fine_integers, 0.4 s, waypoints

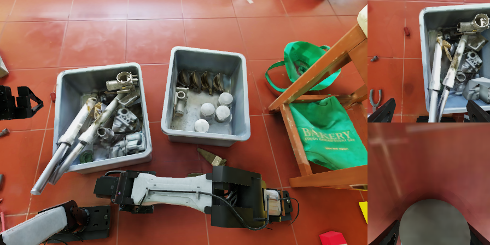R 68 92 19, 0 -3 -100, 100 -9 0, 81. L 272 357 310, 43 -1 -90, 3 -100 2, 95. Camera 40 -2 719, 38 -7 -92, -8 -100 5
6767,9167,1927,23097,21051,-323,8085,27173,35680,31018,30504,525,6901,9460

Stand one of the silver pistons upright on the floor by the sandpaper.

6870,10245,4182,24906,22700,4849,8170,27169,35676,31022,30501,525,6901,9460
